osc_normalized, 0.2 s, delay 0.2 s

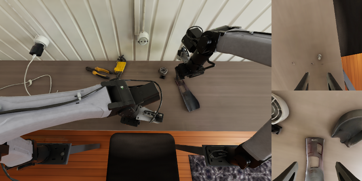R 357 -245 53, 1 1 -100, 27 -96 0, 68. L 154 4 59, -1 -17 -99, -97 23 -3, 32. Camera 57 1 551, 41 1 -91, 1 -100 0

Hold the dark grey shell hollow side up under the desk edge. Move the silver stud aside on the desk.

[0.000, 0.000, 0.000, 0.000, 0.000, 0.000, -0.48, -0.001, -0.001, -0.004, 0.003, 0.010, -0.004, 0.34]
